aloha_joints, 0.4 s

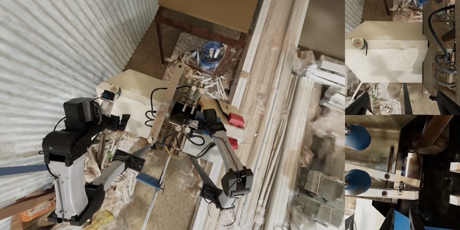R joints 30 132 98 -46 -29 -64, 366 -5 8, -11 49 -87, 99 13 -6, 21. L joints 13 76 97 -83 6 10, 276 358 303, 48 1 -88, 3 -100 0, 95. Camera 287 102 834, 12 5 -99, 35 -94 0
[0.235, 1.331, 1.692, -1.446, 0.104, 0.179, 1.00, 0.523, 2.301, 1.703, -0.809, -0.499, -1.122, 0.23]

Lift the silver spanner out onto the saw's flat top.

[0.235, 1.331, 1.692, -1.446, 0.104, 0.179, 1.00, 0.553, 2.309, 1.695, -0.725, -0.518, -1.074, 0.22]
